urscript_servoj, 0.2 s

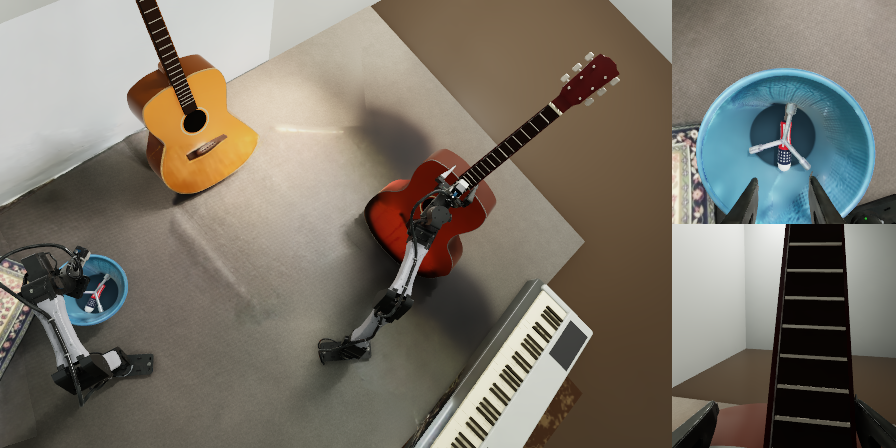R joints -28 119 123 15 16 -6, 525 -725 501, 68 -66 31, -70 -71 2, 92. L joints 27 82 82 -78 15 47, 269 490 211, 31 -13 -94, -36 -93 1, 34. Camera 7 0 1664, 29 -22 -93, -6 -98 21
servoj([-0.4803, 2.0826, 2.1425, 0.2614, 0.2820, -0.1119]) # right
rq_move(1) # right
servoj([0.4739, 1.4300, 1.4323, -1.3547, 0.2623, 0.8195]) # left
rq_move(160) # left

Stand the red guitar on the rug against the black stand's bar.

servoj([-0.4627, 1.9483, 1.9882, 0.3191, 0.3150, -0.1004]) # right
rq_move(0) # right
rq_move(157) # left
